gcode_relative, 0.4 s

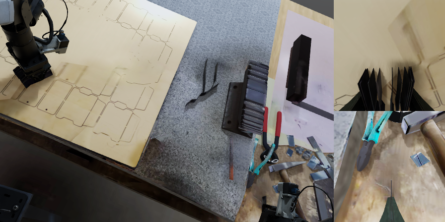R 185 -424 -9, 56 6 -82, 8 -100 -2, 2. L 358 352 34, -1 0 -100, -58 -82 1, 59. Camera 1 -7 726, 47 -6 -88, 25 -95 20

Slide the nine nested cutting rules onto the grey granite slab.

T1 G91 G1 X0.0 Y0.0 Z0.0 A0.1 B-0.1 C-0.1 S0.0
T2 G91 G1 X0.2 Y1.0 Z0.2 A0.0 B-0.1 C0.4 S41.9
